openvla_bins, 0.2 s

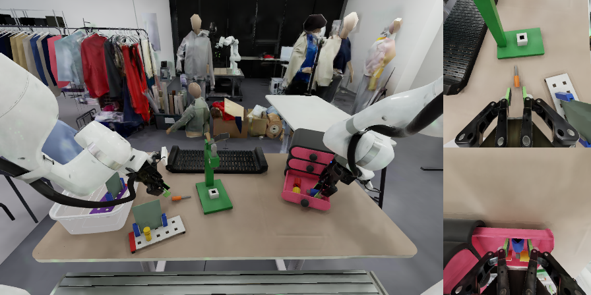R 388 183 808, -31 77 56, -31 47 -82, 44. L -211 165 761, 53 63 56, 30 48 -82, 32. Camera 589, 2 -86 -50

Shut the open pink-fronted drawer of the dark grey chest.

129 126 126 128 128 128 133 131 131 131 128 128 128 97
